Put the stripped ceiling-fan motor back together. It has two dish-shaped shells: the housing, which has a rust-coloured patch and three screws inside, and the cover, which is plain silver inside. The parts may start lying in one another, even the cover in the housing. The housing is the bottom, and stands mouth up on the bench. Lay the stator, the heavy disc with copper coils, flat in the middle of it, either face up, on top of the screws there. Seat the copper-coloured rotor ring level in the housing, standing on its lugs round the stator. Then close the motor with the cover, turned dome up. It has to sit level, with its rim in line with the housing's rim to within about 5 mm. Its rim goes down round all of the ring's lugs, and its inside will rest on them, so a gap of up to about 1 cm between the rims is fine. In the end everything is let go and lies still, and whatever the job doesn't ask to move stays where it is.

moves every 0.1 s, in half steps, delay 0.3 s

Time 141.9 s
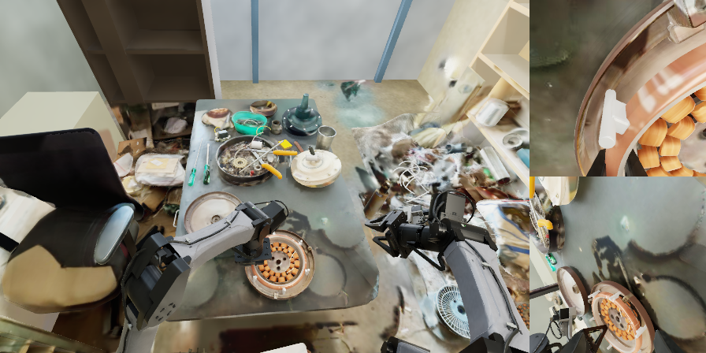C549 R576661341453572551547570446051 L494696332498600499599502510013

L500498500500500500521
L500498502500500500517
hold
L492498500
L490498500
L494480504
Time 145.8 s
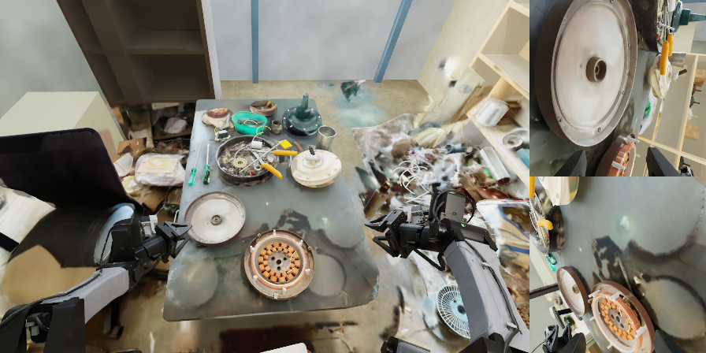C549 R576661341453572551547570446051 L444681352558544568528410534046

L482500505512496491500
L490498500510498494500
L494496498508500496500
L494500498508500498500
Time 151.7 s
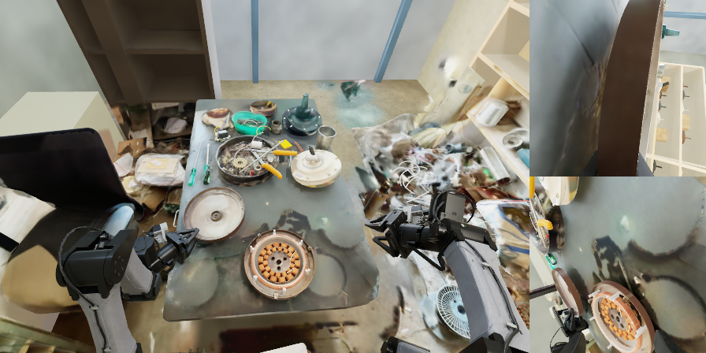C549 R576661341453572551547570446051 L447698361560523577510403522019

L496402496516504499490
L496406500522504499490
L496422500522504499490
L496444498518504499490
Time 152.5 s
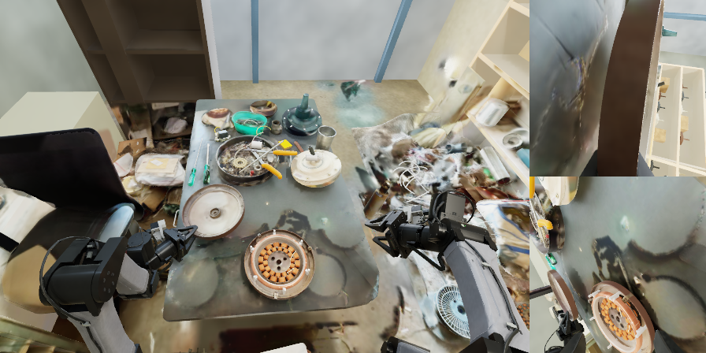C549 R576661341453572551547570446051 L447693360560525576509403525019

L502454500520506501490
L504468502516504501490
L504480500510504500490
L502488502508502500490
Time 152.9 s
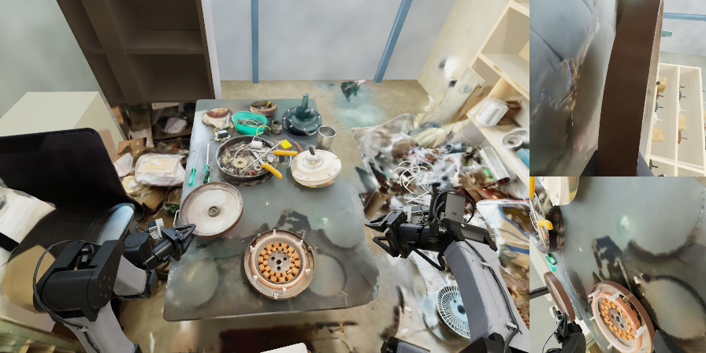C549 R576661341453572551547570446051 L446689360560522577509403521019

L500494502
L498496502
hold
L498506502
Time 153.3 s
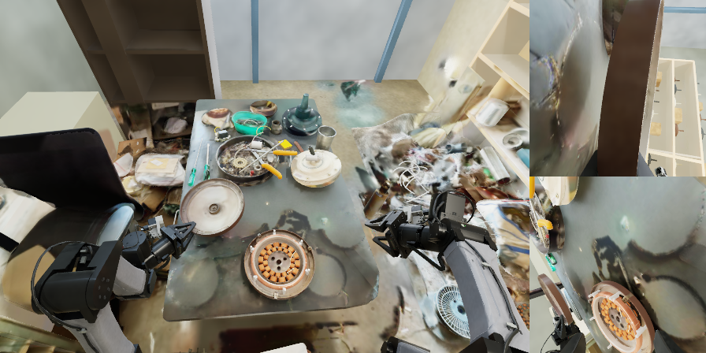C549 R576661341453572551547570446051 L446686360562518576509402516019

L498506502
L498506502
L498506502
L498506502
L498506500
L498506502
L510470490
L525434481500498498490
L548410462
L566404453502498496490
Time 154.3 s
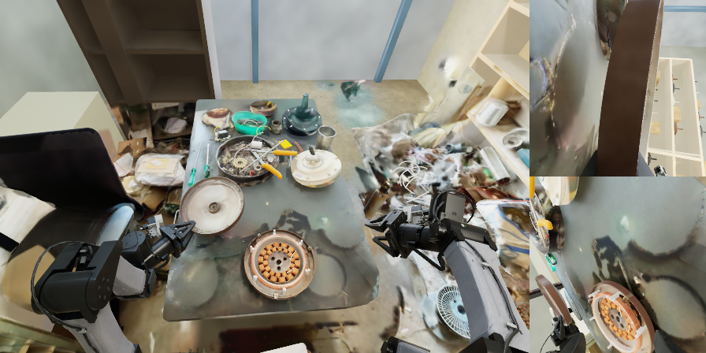C549 R576661341453572551547570446051 L446685360562517577509401514019

L579432442494498494490
L577462440484496493490
L565486447480490495490
L554490455480488495490
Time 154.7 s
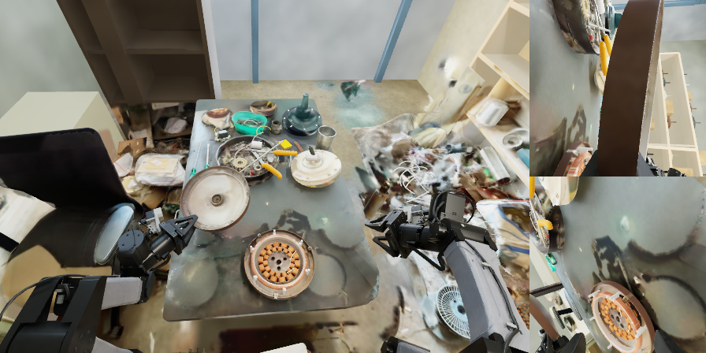C549 R576661341453572551547570446051 L454667354563508577509400503019

L540494466482484497490
L538492468484484497490
L542488466488484497490
L540486468490486498490
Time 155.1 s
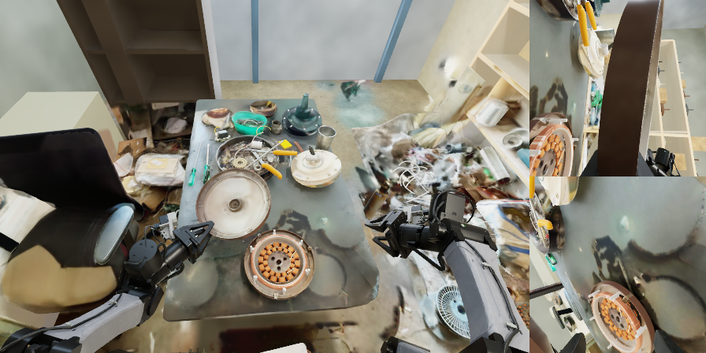C549 R576661341453572551547570446051 L466659345567507574508400503019

L542482466492486498490
L542476468494484498490
L539470470496484496490
L543460470500484494490
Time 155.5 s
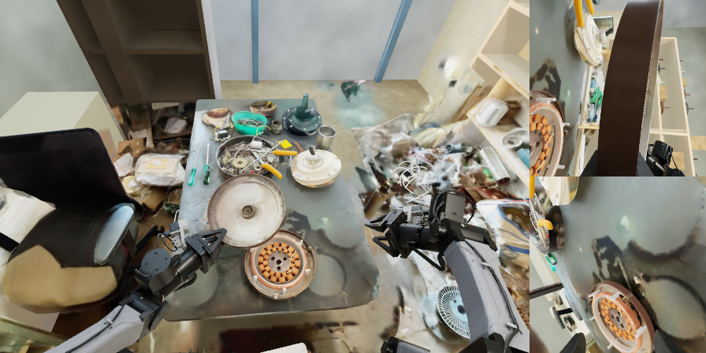C549 R576661341453572551547570446051 L477656336567509574507400506019

L545448472502482492490
L543436476504482490490
L522436493535486524490
L500446510563488557490
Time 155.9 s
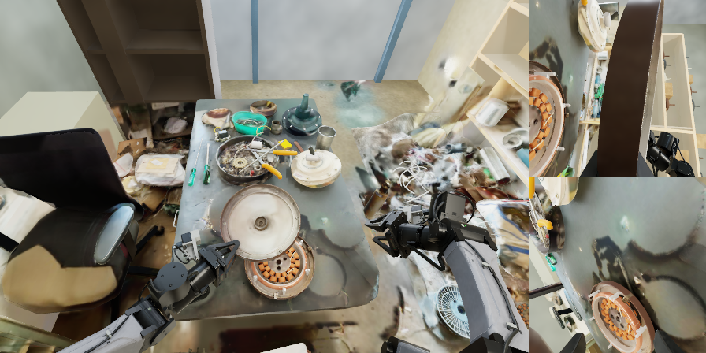C549 R576661341453572551547570446051 L486657328567513573510401508019

L489458516586492588490
L489464514597496605490
L496464510605502613490
L498462508607504617490
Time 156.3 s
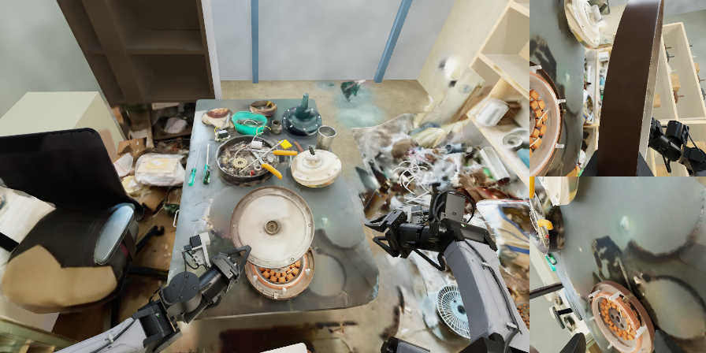C549 R576661341453572551547570446051 L492653324566511574525403493019

L498460506608504619490
L498460506608504619490
L498460508608504619490
L498460508608506619490
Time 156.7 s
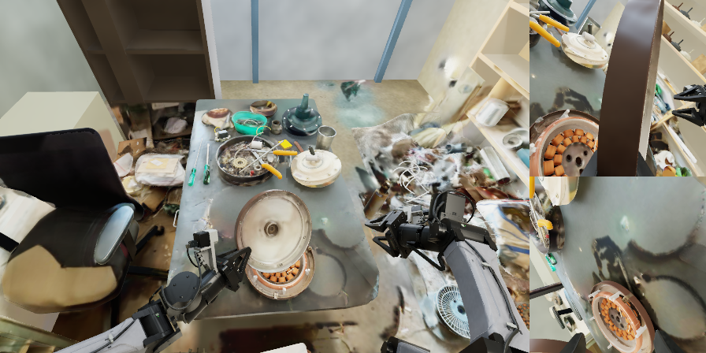C549 R576661341453572551547570446051 L491654325565512575567444452019

L498460508608506619490
L500460506608506619490
L500458506608506619490
L500458506608506619490
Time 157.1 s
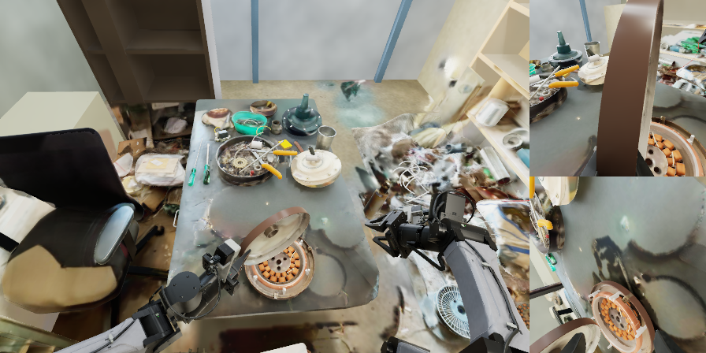C549 R576661341453572551547570446051 L491654325564512576574518435019

L500458506607506617490
L500458506607506617490
L520474491578496584490
L539490476550486550490
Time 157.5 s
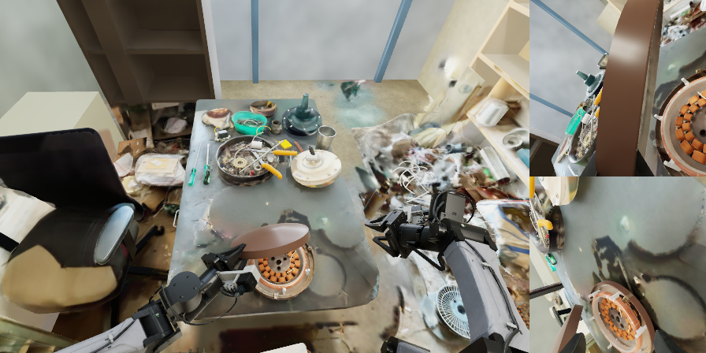C549 R576661341453572551547570446051 L491654325564512576536582456019

L547498470527480523490
L545508474516472507490
L529504485512464495490
L522496493511460486490
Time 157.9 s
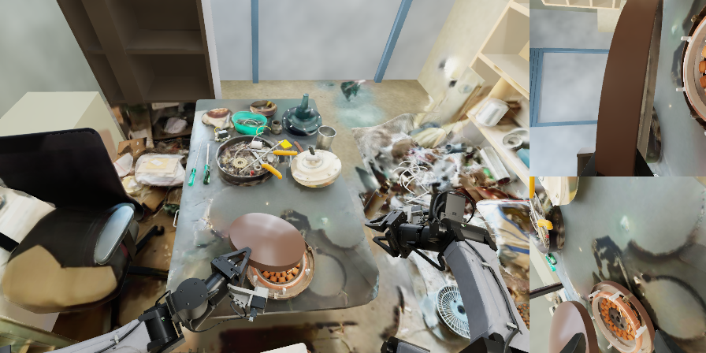C549 R576661341453572551547570446051 L495656321563513577493599488019

L510478500509466482490
L504474506507468478490
L504480508505472480490
L508490504503474482490
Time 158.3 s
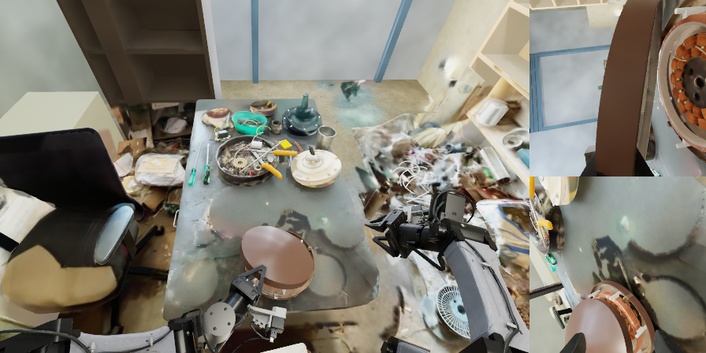C549 R576661341453572551547570446051 L502665315557516581484598491019

L510494498503480484490
L508492498501482484490
L506496500501482484490
L506498500499484486490
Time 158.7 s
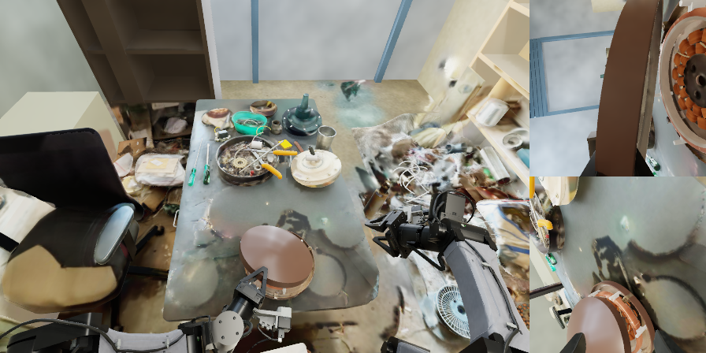C549 R576661341453572551547570446051 L503667315550513586487599493019

L508502498499484488490
L506506498498484490490
L504506498498486492490
L502504498498488494490
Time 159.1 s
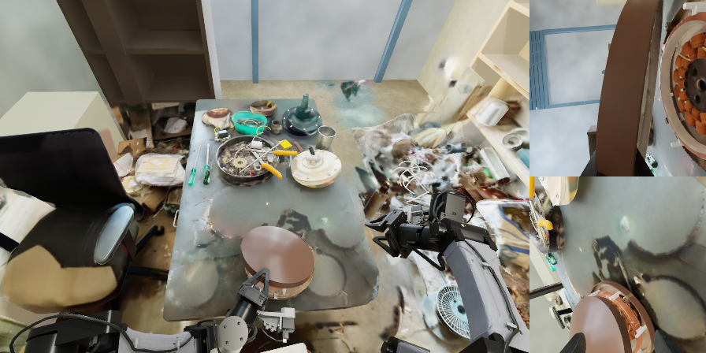C549 R576661341453572551547570446051 L504667315547510588490599494019

L500502500498490496490
L500502500498490496490
L500502500498490496490
L502496502501492488490
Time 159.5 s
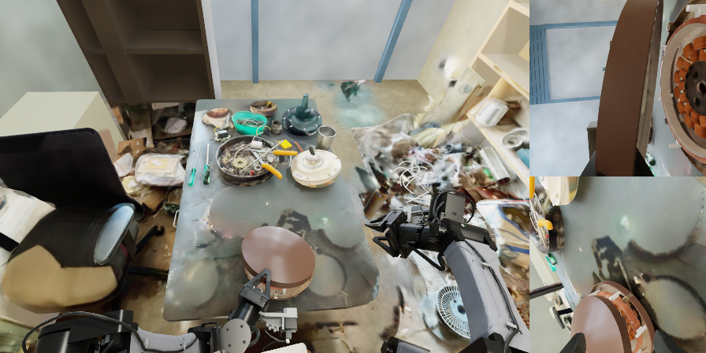C549 R576661341453572551547570446051 L505668315545508589492600494019

L502490504505492480490
L504492510505494482490
L503492514505496484490
L503488512505498488490
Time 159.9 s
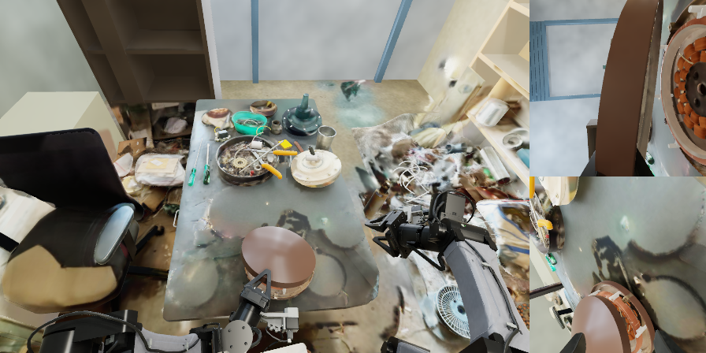C549 R576661341453572551547570446051 L505668315544507590495600494019

L504488508504498492490
L502488508502498494490
L500490508
L500490508
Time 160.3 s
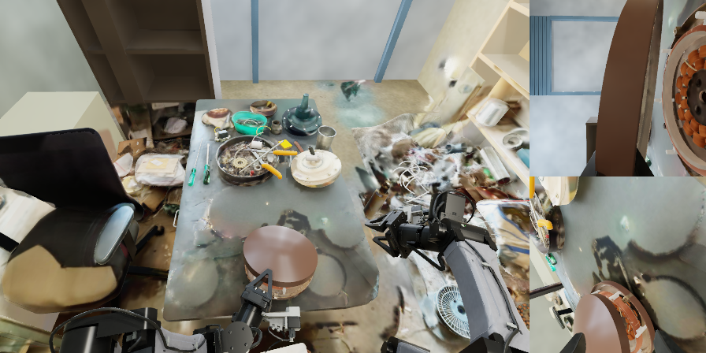C549 R576661341453572551547570446051 L506669315543504590500600496019

L500492508
L500492506
L500494504
hold
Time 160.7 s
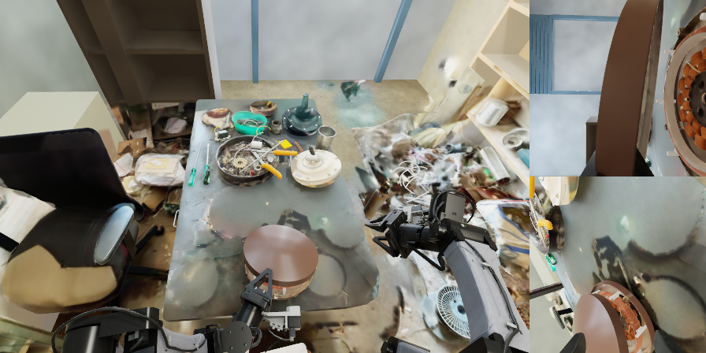C549 R576661341453572551547570446051 L506668315543503590502600496019

hold
hold
hold
hold
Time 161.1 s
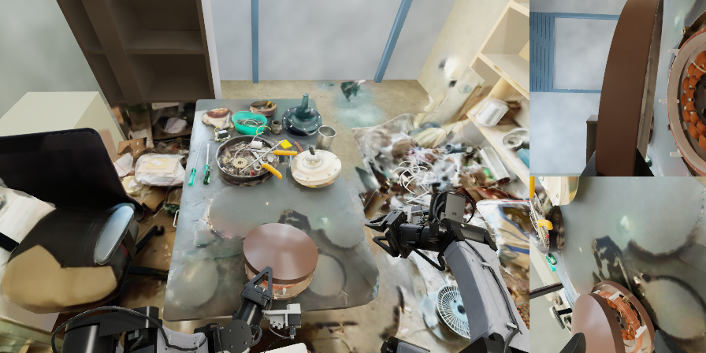C549 R576661341453572551547570446051 L506667316542502591503600497019

L504508502502502502490
L506516504502502504490
L506518504
L506520500502502506490
L506518498
L506518498
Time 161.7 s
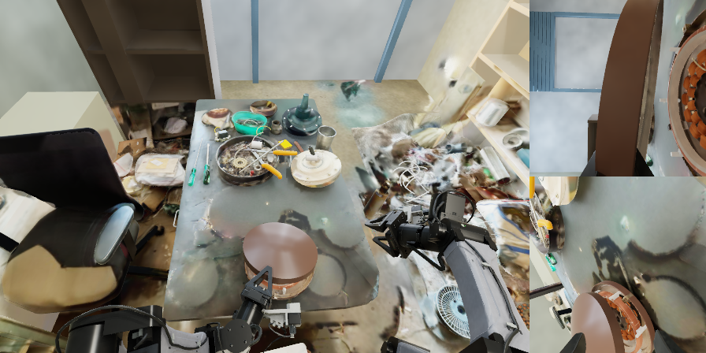C549 R576661341453572551547570446051 L506668317542502591502600497019

L504520496
L504518494
L502516494
L502514494
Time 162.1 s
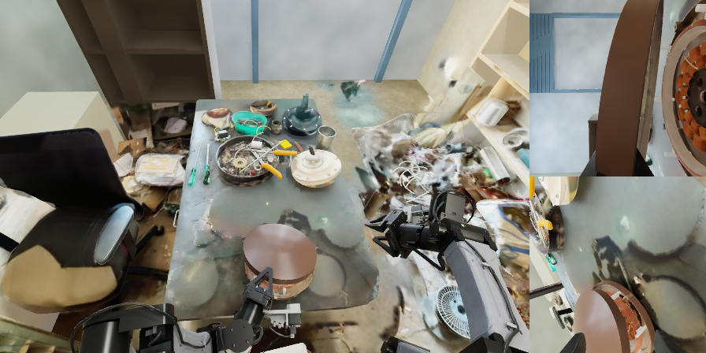C549 R576661341453572551547570446051 L506671317541502591500600498019

L500510494
L500508494
L500508494
L500510494
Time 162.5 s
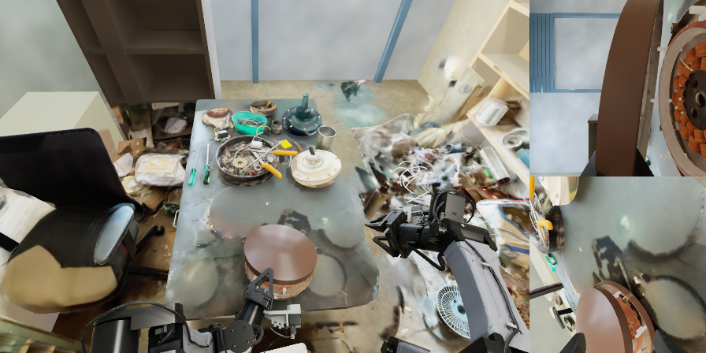C549 R576661341453572551547570446051 L507672317541502591500600498019

L500510494
L500510494
L500510494
L498510496
